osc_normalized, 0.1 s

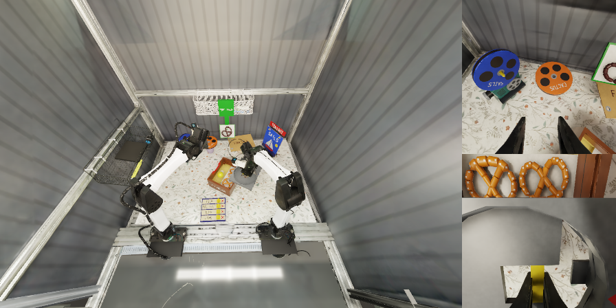R 314 -158 144, 9 13 -99, 87 -49 1, 12. L 452 131 308, 81 17 -56, 21 -98 2, 33. Camera -135 -67 901, 63 1 -78, -2 -100 -2

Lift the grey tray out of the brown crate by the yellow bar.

[-0.053, -0.069, -0.045, -0.004, 0.007, -0.009, 1.00, 0.000, 0.000, 0.000, 0.000, 0.000, 0.000, 0.28]
